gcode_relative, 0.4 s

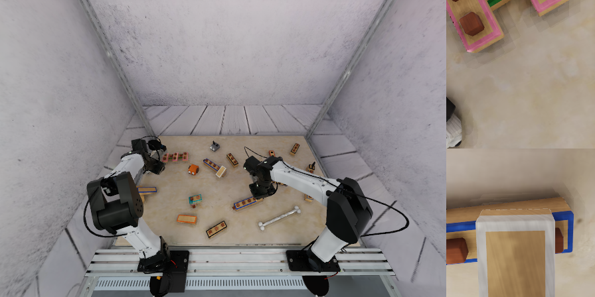R 244 -116 91, -5 -5 -100, 27 -96 3, 31. L 417 422 97, 45 -1 -89, -38 -91 -18, 57. Camera -43 62 784, 65 0 -76, 0 -100 0

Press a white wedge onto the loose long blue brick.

T1 G91 G1 X0.9 Y0.6 Z-0.2 A0.2 B-0.1 C0.0 S0.0
T2 G91 G1 X-32.9 Y18.4 Z8.1 A4.6 B11.1 C-9.2 S57.3
